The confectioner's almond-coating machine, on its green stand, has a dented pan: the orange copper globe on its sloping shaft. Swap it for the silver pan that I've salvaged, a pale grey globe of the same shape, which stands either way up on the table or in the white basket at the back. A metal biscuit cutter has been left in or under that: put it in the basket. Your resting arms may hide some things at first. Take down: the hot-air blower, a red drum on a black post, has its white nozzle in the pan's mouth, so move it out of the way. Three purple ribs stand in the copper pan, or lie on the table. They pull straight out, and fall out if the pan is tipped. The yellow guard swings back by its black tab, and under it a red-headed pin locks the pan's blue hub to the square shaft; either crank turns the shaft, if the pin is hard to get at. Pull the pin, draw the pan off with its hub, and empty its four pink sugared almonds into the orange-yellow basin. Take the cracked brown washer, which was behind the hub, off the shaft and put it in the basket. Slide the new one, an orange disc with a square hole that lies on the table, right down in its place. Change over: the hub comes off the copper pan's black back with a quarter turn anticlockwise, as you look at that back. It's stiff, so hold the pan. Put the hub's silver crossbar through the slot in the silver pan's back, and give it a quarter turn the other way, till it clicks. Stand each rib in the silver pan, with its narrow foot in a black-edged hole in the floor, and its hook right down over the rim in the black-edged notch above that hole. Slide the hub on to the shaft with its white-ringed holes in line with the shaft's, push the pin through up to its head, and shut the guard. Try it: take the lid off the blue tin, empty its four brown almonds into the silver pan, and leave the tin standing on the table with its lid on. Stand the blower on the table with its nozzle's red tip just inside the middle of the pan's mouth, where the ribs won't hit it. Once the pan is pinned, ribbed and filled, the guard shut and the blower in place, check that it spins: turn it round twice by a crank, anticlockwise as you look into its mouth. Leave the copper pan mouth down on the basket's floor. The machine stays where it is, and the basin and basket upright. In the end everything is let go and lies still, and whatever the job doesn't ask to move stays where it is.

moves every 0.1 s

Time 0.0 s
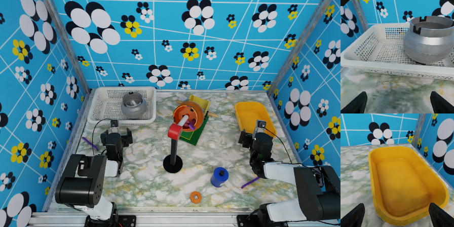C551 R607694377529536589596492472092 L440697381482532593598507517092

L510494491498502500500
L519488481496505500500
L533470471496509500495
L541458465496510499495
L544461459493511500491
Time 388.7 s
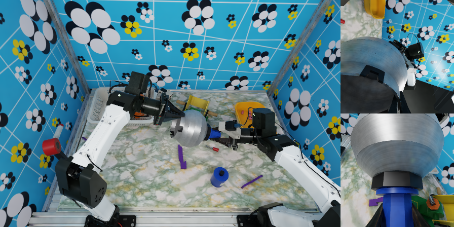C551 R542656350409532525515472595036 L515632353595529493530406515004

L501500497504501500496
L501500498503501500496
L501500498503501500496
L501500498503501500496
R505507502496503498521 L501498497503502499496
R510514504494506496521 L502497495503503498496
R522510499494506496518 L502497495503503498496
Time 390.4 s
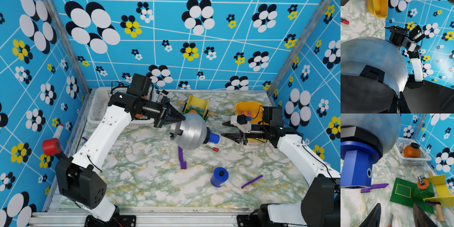C551 R557665362410533529522479595047 L516635351594533492534406509004

R504538522497503497500 L504489498514504501496
R504535525499503497495 L503490500513504500496
R505533529500504497495 L503493502512503501496
R505537537500504498500 L503494503512503502496
R504538540500504498500 L503493503512503501496
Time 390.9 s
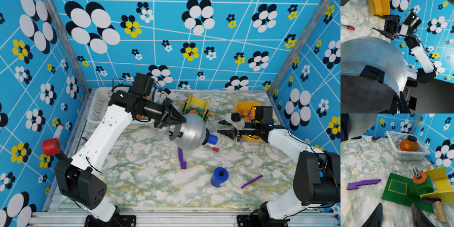C551 R557677373410533529524480595043 L516635349591540493540408495004

R503535541501504498500 L504493504512503501496
R502535539501504498500 L504495505511503501496
R501537538501505498500 L504495505511503502496
R502539538500505498500 L504494506512503501496
R503540538500505498500 L504495507512503501496
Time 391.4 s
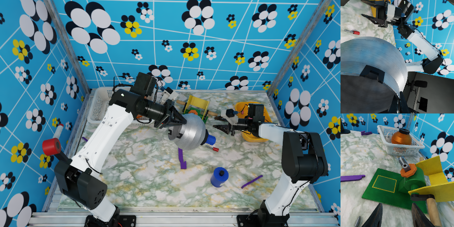C551 R557688388410530532526480594043 L516636348589546495544412485004

R504531528500505497500 L504494507509503500496
R503522516500504497500 L504494507511503501496
R503514507500504496500 L504494507513503502496
R504513505500504496500 L504495507515504503496
R504515503498504496500 L504496507515504504496
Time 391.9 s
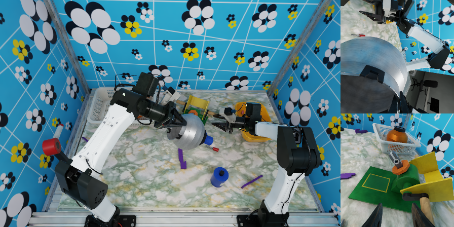C551 R557690393410529533528478594043 L517637347586552496549417474004

R504516502498503496500 L504496508516504504496
R504517502497503496500 L504497509516504504496
R504517502497503496500 L504498510516504504496
R503517502497503496500 L504497511517504504496
R503517501497503496500 L505497512517503505496
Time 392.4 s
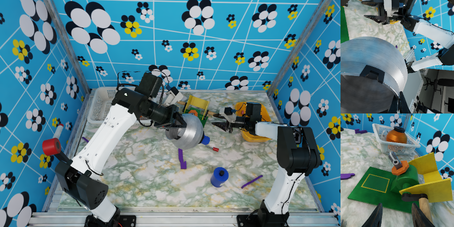C551 R557690393410528533528478593043 L517639346581559500554426461004

R503517501497503496500 L505497512518503505496
R504518501497503496500 L504494512518503505496
R504518501497503496500 L503492512519503504496
R504517501497503496500 L502491512519503504496
R503517501497503496500 L503491513520503504496
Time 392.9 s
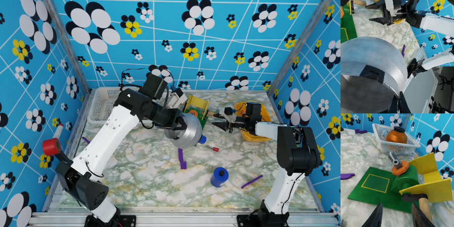C551 R557690393410528533528478593043 L517641346575566504558436450004

R503517501497503496500 L503490513520503504496
R503518501497503496500 L503488513520503504496
R504518501497503496500 L502487514521503504496
R504518501497503496500 L502486514521503504496
R504518501497503496500 L503485516525504506496
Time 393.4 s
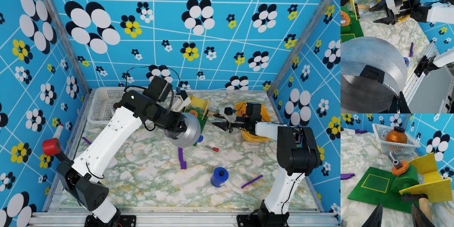C551 R557690393410528533528478593043 L517644346568573509561451437004

R503518501497503496500 L503483518529504507496
R503518501497503496500 L502487518532505510496
R503517501497503496500 L501491519533505512496
R503516500497503496500 L499489520534505513496
R503516500497503496500 L498488522534504513496
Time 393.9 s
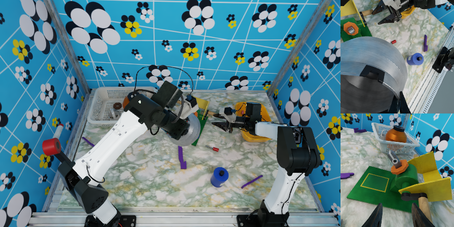C551 R557690393411529534528478593043 L518647344556581520558479421004

R503516500497503496500 L498485524535503512496
R503516500497502496500 L497484525535503512496
R502515499497502497500 L498482526536503512496
R502515499497502497500 L499480527536502512496
R502515499497502497500 L499480529536502512496
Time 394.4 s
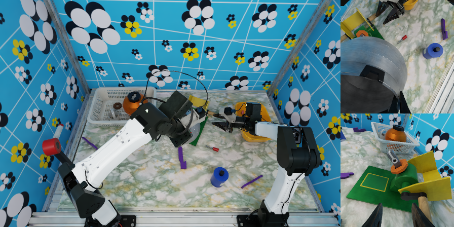C551 R557690393411529534529478593043 L518650343542584534547512413004

R502515499497502497500 L499479530536501511496
R502515499497502497500 L499480533536501511496
R502515499497502497500 L500480535537500512496
R502515499497502497500 L504483540535499510496
R502515499497502497500 L507487545532498508496
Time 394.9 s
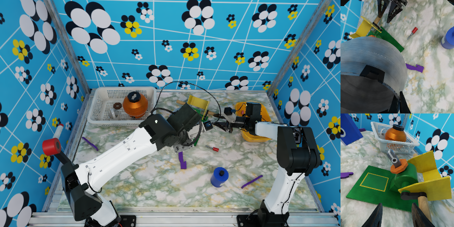C551 R557691393411530535529478593043 L518656345531581549530541414004

R502515499497502497500 L507487546527495502496
R502512498497501498500 L508487546522493498496
R501509497 L508486543519492496496
R500507497 L509486541516492496496
R500506497 L507486539515491496496
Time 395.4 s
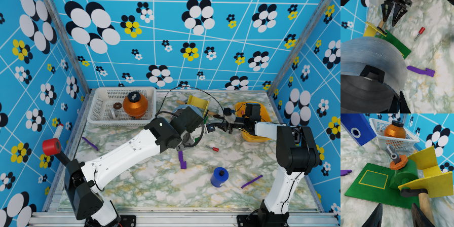C551 R558693394412531536530478593043 L520659350531578555526549417004

R500506497 L505486538514491496496
R500506497 L504484534514491496496
R500505497 L503482532514492495496
R500505497 L502481530514492495496
R500505497 L502481529514492496496
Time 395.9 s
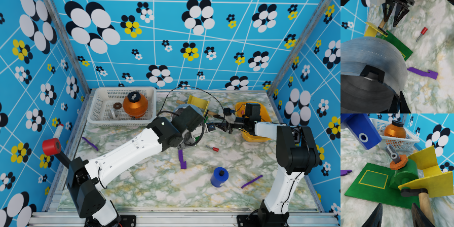C551 R558693394412532536530478593043 L521661352530577556525550417004

R500505497 L501483525512492496496
R500505497 L501485523510492496496
R500505497 L502488521508493496496
R500504498 L503490519507494496496
R500504498 L503491518506494496496
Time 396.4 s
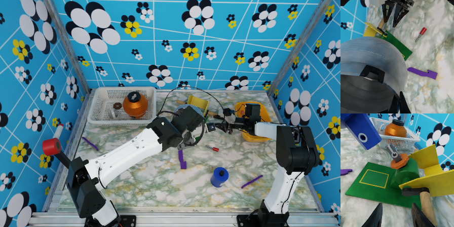C551 R558694393412532535530479593043 L522661352531578555525549416004

R500503498 L503492517506494496496
R500502498 L503493516505495496496
R500502499 L504495516504495496496
L504494515504495496496
L504494516504495496496
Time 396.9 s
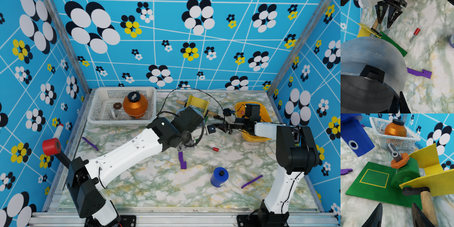C551 R558694393412532535530479593043 L522662350533580550523545413004

L503493518506494496496
L503491520507493496496
L502491522508492497496
L502489522508492496496
R498498498501499500500 L501488523509492497496
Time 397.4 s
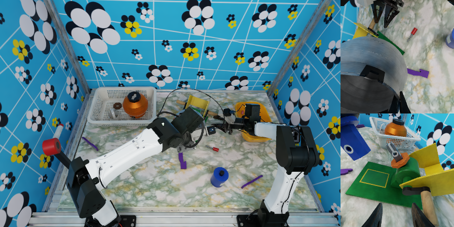C551 R558694393412532535530479593043 L522663349534581548522543412004

R496495498502498501500 L501487524510492497496
R494493498503497502500 L500486525510491497496
R492490498504496502500 L499486526511491498496
R490488497505495503500 L498485526511490498496
R490487498505494503500 L498484527512490498496
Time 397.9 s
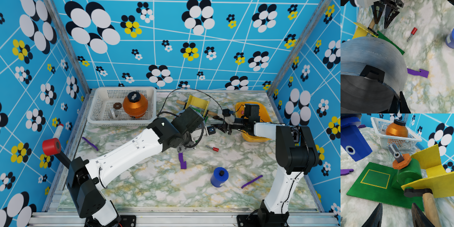C551 R556694393412532534528479594043 L522663349533581548522543412004

R492487498505495503500 L498484527512490498496
R494488499505496503500 L499484527511490498496
R496489500504497503500 L499484526511491497496
R496489500504497502500 L499484526511491497496
R496490500504497502500 L500484526511491497496
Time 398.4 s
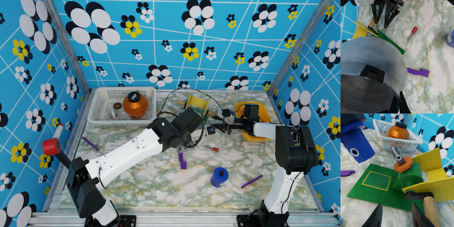C551 R556693392411531533527478594043 L522663349533581548522543413004

R496490500503497502500 L500484526511491497496
R496490500503497502500 L500484526511491497496
R496490500503497502500 L500484526511491497496
R496490500503498502500 L500484526511491497496
R496490500503498502500 L500484525511491497496
R496490500503498502500 L501483522511493497496
R496490500503498502500 L502483517509495496496
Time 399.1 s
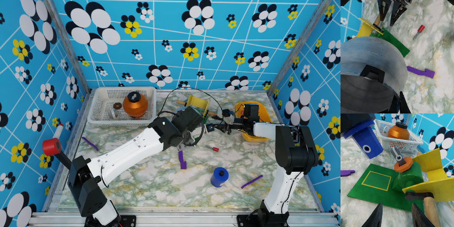C551 R556693392411531533527477594043 L521663352530580552526546415004

R496490500503498502500 L503484513508496496496
R496490500503498502500 L503485512507497497496
R497490500503498502500 L502486511507497497496
R497491500503498502500 L502486511507497497496
R497491500502498502500 L502486511507497497496
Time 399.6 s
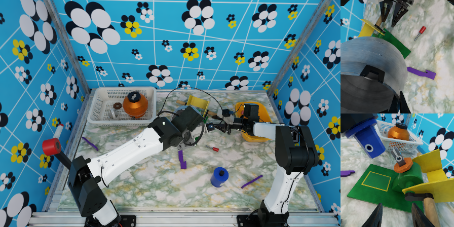C551 R555693392411530533526477594043 L521663353530579553527546416004

R497491500502498502500 L502486511507497497496
R497492500502498502500 L502486511506497498496
R497492500502498502500 L502486511506497498496
R497492500502498502500 L502487509506497498496
R497492501502498501500 L501490508505498498496
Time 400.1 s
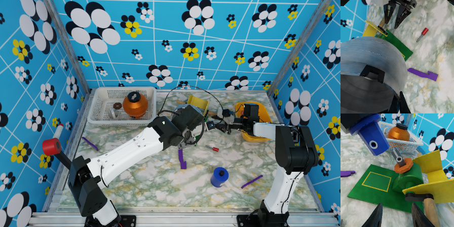C551 R555693392410530532526477594043 L522662354530578555528548417004

R497492501 L501492507504498498496
R498492501 L501492506504498498496
R498492501 L501492506504498498496
R498492501 L501492506504498498496
R498492501 L501492506504498498496
R498492501 L501492506504498498496
R498492501 L501493506504499499496
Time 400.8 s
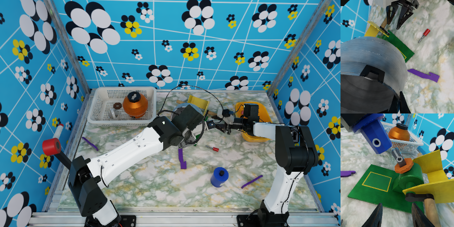C551 R555693392410530532526477594043 L522661354530577557529549418004

R498492501 L501494504503499499496
R498492501 L500496502
R498493501 L500497501
R499494501 L500497501
R499494501 L500498500
R499494501 L500497500
R499494501 L500497501
R499494501 L500497500
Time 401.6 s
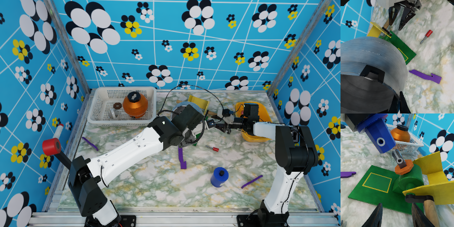C551 R555692392410530532525477594043 L522660355530576558530550419004

R499495501 L500497500
R499496501 L500498500
R500497501 L500498500
R500497501 L500498500
R500498500 L500498500
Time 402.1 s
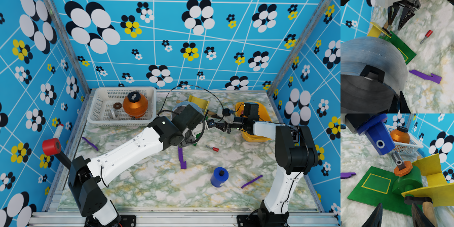C551 R555691393410529531525476594043 L522660355530575558530550419004

L500498500
L500498500
L499491496500498498496
L497484492500497496496
L496480490500495495496
L493478488500494495496
L493482488500495496496
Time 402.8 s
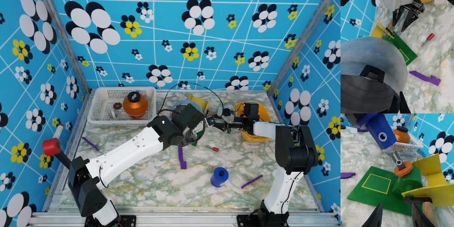C551 R555691393410529531525476594043 L522657355530574560537549421004

L493486489500497497496
L495495494499499499496
L496503498
L497504498
L499506499
L500509501
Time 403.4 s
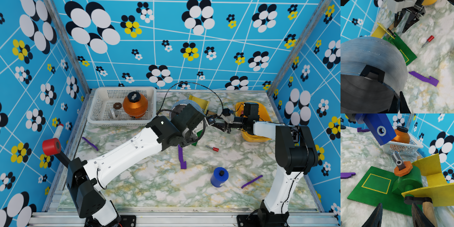C551 R555691393410529531525476594043 L522656355531573561539548422004

L501511502
L501513503
L500512502498502502496
L502514502498502502496
L503516503498502503496
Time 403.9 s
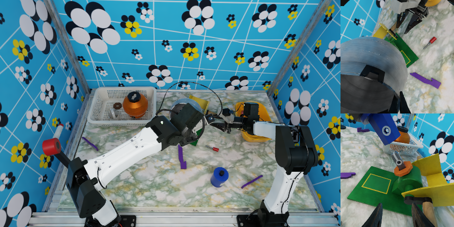C551 R555691393410529531525476594043 L522656356531572562541549423004

L503517502498502503496
L503517501497503503496
L501515499497502503496
L501514499497502503496
L501514498497503503496
L501513498497503503496
L501513498497503503496
L501512498498502502496
L501511498498501501496
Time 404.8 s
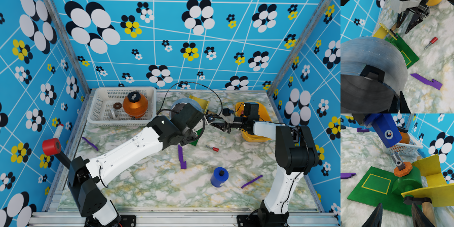C551 R555691393410529531525476594043 L522657357531572562541549423004

L501511498
L501511498498501502496
L500510498498501502496
L500510498498501502496
L500510498498501502496
L500510498498501502496
L500510498498501502496
L500510498498501502496
L501508498
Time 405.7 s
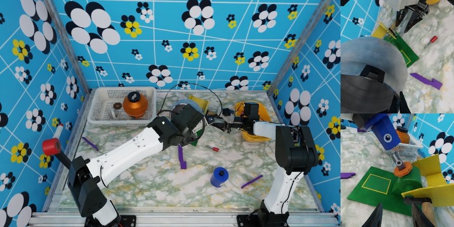C551 R555691393410529531525476594043 L522659357530573562540549423004

L501505498
L501503499
L501502499
L501502499
L501502499
L501502499
L501502499
L501502499
L501501498
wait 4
L501501498
L501502499
L502504500
L502505501
L503506502
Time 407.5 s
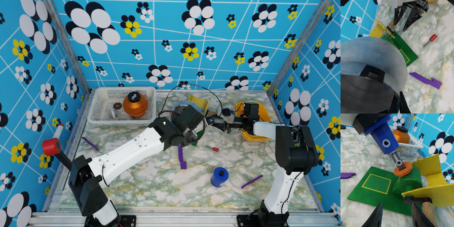C551 R555691392410529531525476594043 L522661357529574561540548422004

L503505503
L503503504
L503502504
L503502504
L503503504
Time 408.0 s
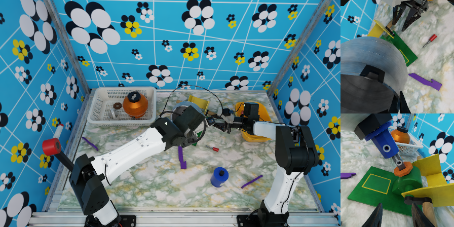C551 R555691392410529531525476594043 L523662357529574560539548422004

L503503505
L503504506
L503504506
L504506507
L504507508
L505507509
L500500500
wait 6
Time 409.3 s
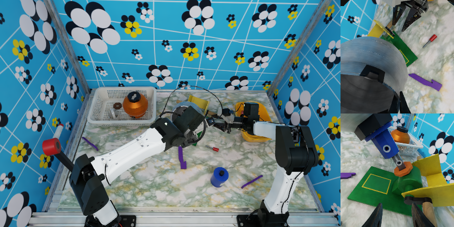C551 R555691392410529531525476594043 L523663357530574561539548422004

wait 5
L498496494499502501496
L496492488499504501496
L493488485499505501496
L490485483499505501496
L489477482500504499496
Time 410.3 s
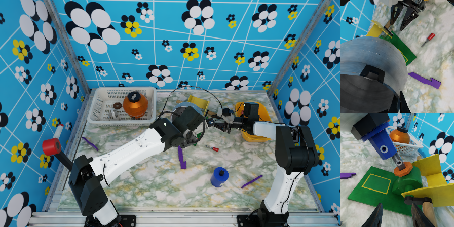C551 R555691392410529531525476594043 L523662356530575559537548420004

L488470482502504498496
L490473485502503498496
L493477488502502498496
L496488495
L497497499500500500496
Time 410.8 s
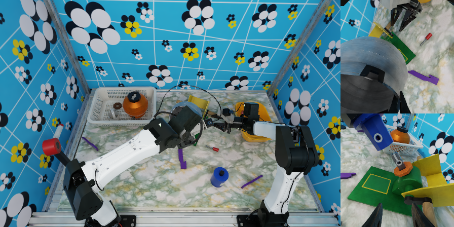C551 R555691392410529531525476594043 L521659354532574559536549420004

L497497500
L499499501
L501500503
L502501505
L503501507
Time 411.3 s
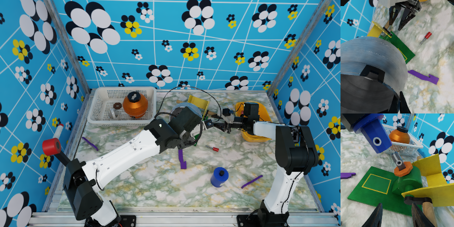C551 R555691392410529531525476594043 L521660354532574559535549420004

L503500506
L503502507
L503503507
L502502506
L502501505
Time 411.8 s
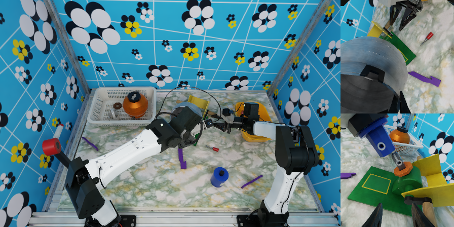C551 R555691392410529531525476594043 L522662356532574559535549420004

L501499503
L501497502
L501497502
L501497502
L501497502
L500496503501499499496
L500494504501498498496
L500494504
L500494503
L500495503
L500495503
L500495503
L500495503
L500495503
L500495503
L500495502
L500495502
L500495502
L500495502
L500495502
L500495502
